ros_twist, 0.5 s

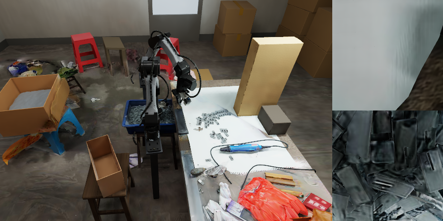R 37 -26 147, 0 0 -100, 50 -87 0, 51. L 209 -9 252, -5 0 -100, -95 -30 5, 15. Camera -40 -1077 1091, 11 76 -64, 99 -15 0

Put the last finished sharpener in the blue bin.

right_twist: {linear: {x: -0.001, y: -0.007, z: 0.068}, angular: {x: 0.01, y: 0.00, z: -0.06}}
right_gripper: {position: 0.052}
left_twist: {linear: {x: -0.003, y: 0.003, z: 0.055}, angular: {x: -0.01, y: 0.01, z: 0.00}}
left_gripper: {position: 0.000}
